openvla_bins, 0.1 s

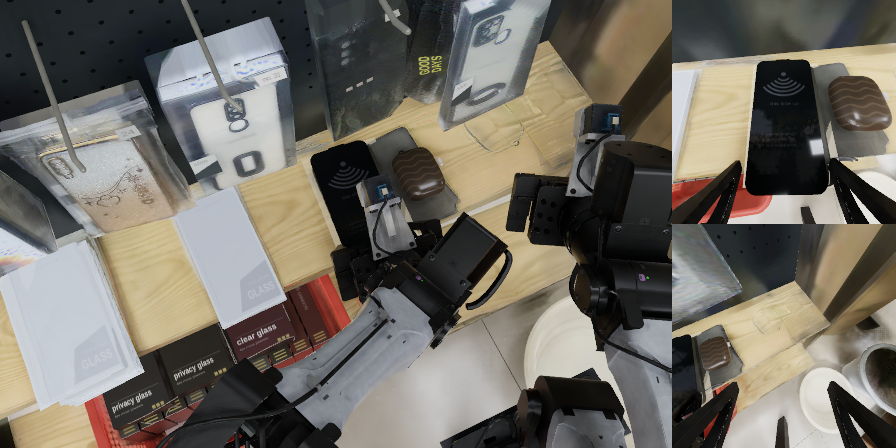R 258 -42 733, 6 -41 91, 100 7 -3, 94. L 51 23 820, -24 -34 91, 94 -30 14, 90. Camera 801, 0 -37 -93

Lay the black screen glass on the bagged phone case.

128 128 128 128 128 128 255 128 129 119 129 129 128 243
